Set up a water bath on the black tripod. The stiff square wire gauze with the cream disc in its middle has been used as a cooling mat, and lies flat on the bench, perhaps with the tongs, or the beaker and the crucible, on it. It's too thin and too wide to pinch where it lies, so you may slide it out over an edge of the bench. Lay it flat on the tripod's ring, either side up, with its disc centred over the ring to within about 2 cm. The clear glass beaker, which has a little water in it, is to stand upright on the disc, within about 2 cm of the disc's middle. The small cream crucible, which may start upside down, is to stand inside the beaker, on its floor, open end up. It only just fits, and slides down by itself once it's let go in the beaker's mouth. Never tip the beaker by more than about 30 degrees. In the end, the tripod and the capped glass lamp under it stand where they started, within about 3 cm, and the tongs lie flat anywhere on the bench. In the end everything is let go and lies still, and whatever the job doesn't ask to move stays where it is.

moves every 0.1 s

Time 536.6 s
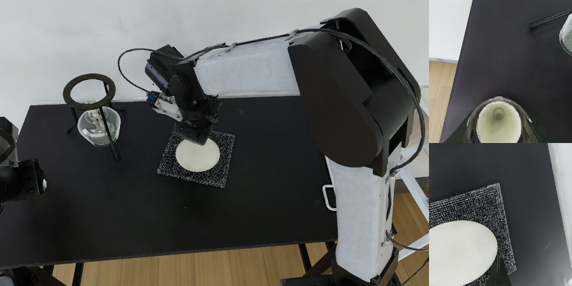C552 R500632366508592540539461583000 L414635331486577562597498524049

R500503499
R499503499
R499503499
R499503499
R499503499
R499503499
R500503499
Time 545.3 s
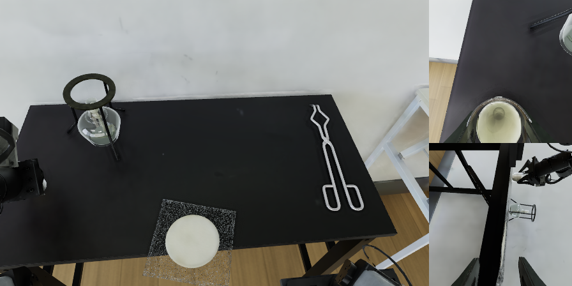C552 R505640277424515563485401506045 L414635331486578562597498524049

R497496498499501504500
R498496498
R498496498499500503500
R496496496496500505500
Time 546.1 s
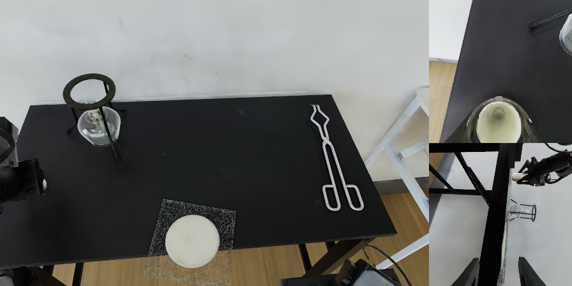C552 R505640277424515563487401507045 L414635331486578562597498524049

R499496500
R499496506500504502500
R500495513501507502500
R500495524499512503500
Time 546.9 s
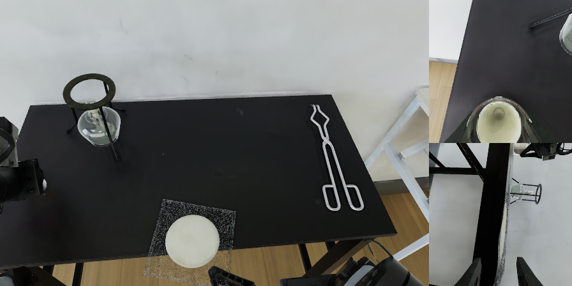C552 R507640289438515577486401508041 L414635331486578561597498524049

R498494506499505503500
R495494501498503505460
R493494499497502507460
R494494499497502506485
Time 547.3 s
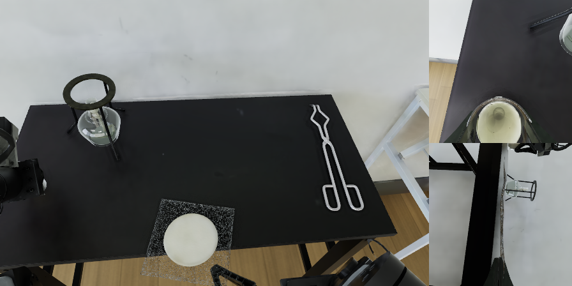C552 R507638290439510578490401505002 L414635331486578561597498524049

R496502500495502501500
R497502500496502500500
R498502500496502500500
R497493501495502501499
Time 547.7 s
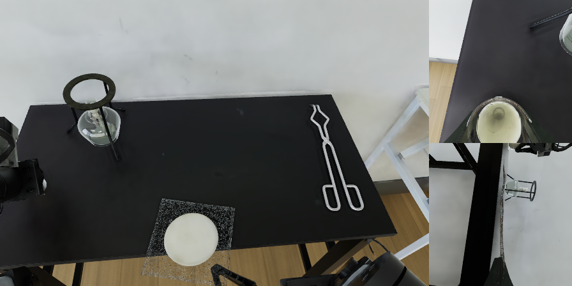C552 R507638290439510578488401504002 L414635331486578561597498524049

R495484500493503503499
R493462506493506501499
R490443512494510501499
R483430519493513503499
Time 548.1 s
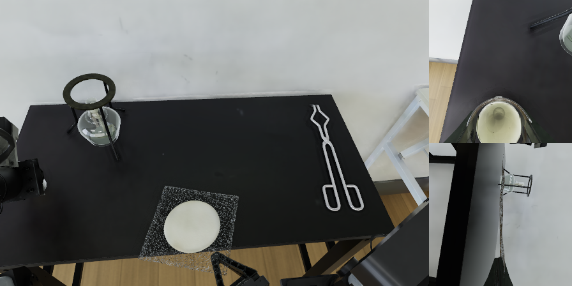C552 R506625293445515582488401510002 L414635331486578561597498524049

R476427523493514503499
R474425526496512499499
R475425528500508494499
R473428533500504493499
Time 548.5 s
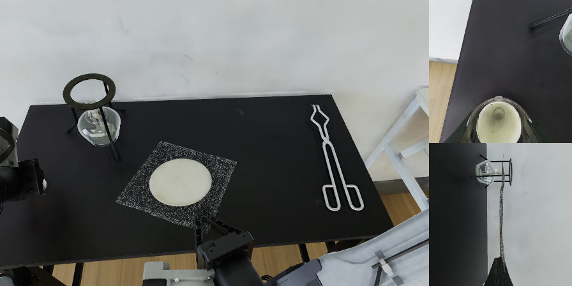C552 R499602303457517589497402518002 L414635331486578561597498524049

R470429537500501493499
R463439545500494493499
R457448550499488494499
R451464555499479496499
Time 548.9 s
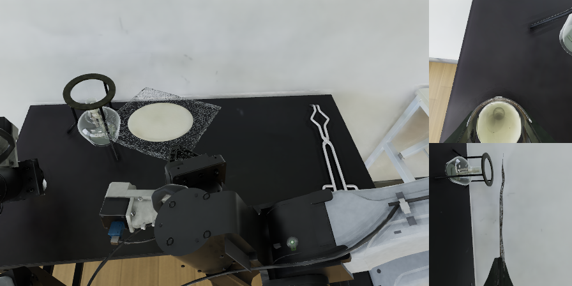C552 R490584320460519590498402520002 L414635331486578561597498524049

R444475556499472499499
R438486556502464501499
R434489553505459503499
R432490550510454504499
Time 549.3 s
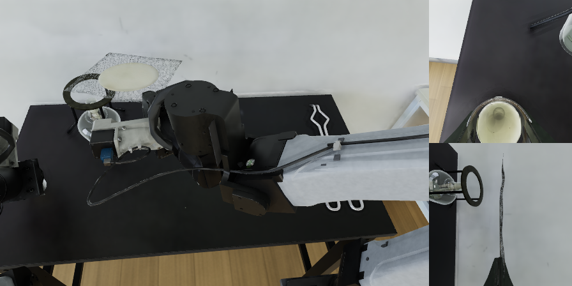C552 R476583345441517579497402519002 L414635331486578561597498524049

R432490546515451505499
R443502532515456504499
R455514517514462503499
R471524500510472501499
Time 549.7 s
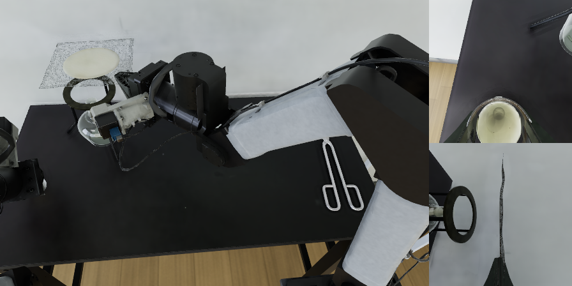C552 R461591359417506555496400505002 L414635331486578561597498524049

R482528495506481501499
R491519495504489502499
R497515497502493501499
R500509499500496500499
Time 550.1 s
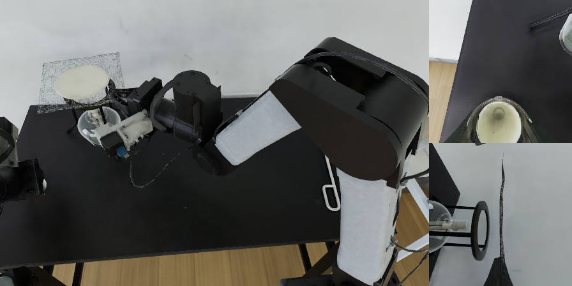C552 R457599357411503546497400501002 L414635331486578561597498524049

R502502501
R502497502
R502496502
R502497503
R503496503
R502496503
R502496503
R503496503
R502497503
R502496503
R503496503
R503496503
R503497503
R502496503
R502497503
R503497503
R502496503
R503497503
R503496503
R502496503
R503496503
R503497503
R503497503
R503496503
R503499504
R503502505
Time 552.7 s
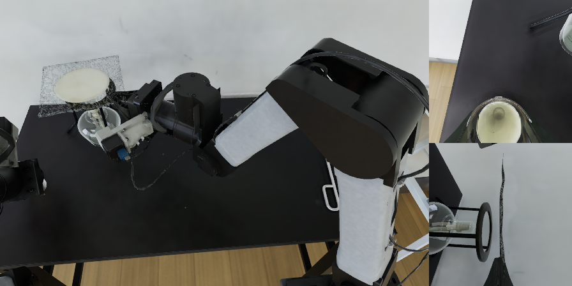C552 R457600357411503545497400501002 L414635331486578561597498524049

R504504506
R504506506
R504505506
R503504506
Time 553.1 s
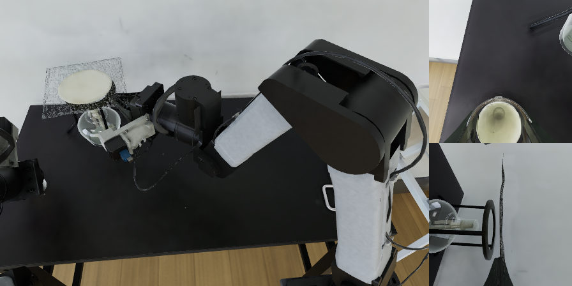C552 R458602358411504546497400501002 L414635331486578561597498524049

R503505505
R503505505
R503504504
R503505504
